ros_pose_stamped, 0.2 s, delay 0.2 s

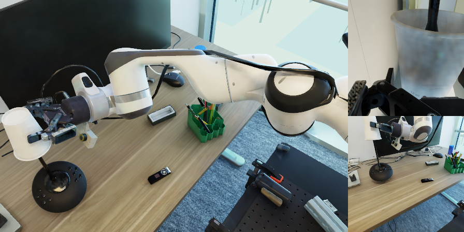R 769 379 339, 8 96 28, -100 9 -1, 89. Camera 232 436 842, 44 -49 -75, -74 -67 0
pose: {position: {x: 0.7689, y: 0.3788, z: 0.3389}, orientation: {x: -0.407, y: 0.441, z: 0.538, w: 0.593}}
gripper: {position: 0.0886}

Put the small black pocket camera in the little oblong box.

pose: {position: {x: 0.7680, y: 0.3755, z: 0.3398}, orientation: {x: -0.407, y: 0.441, z: 0.537, w: 0.592}}
